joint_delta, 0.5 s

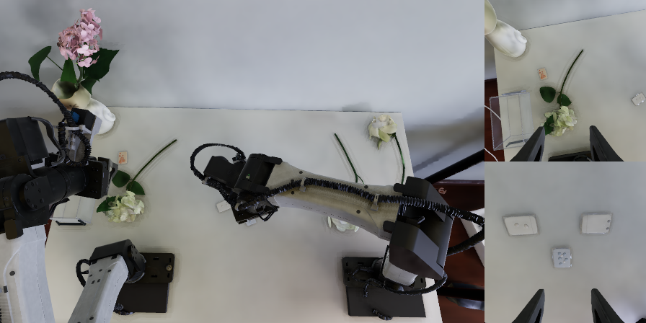R joints 67 111 85 -65 -1 47, 139 18 78, -2 -1 -100, 34 -94 1, 46. L joints 16 49 65 -77 12 21, 186 325 240, 51 -8 -86, -15 -99 0, 45. Camera -1 48 786, 35 0 -94, 2 -100 1

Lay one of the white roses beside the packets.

R328259304450504442492 L500500500500500500501
